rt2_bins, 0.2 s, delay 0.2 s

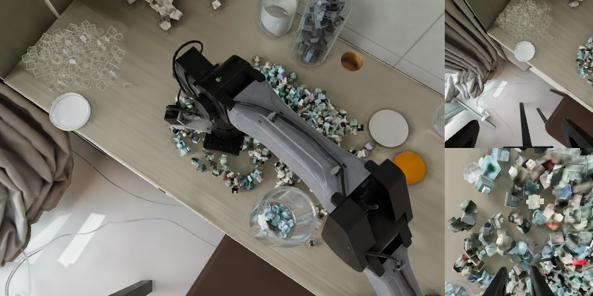R 352 -12 52, -1 -1 -100, 96 -26 -1, 27. L 280 352 295, 46 -2 -89, 0 -100 2, 92. Camera 152 3 760, 25 0 -97, -4 -100 -1

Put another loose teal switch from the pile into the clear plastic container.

0 128 128 122 128 128 128 177 128 128 128 128 128 128 0
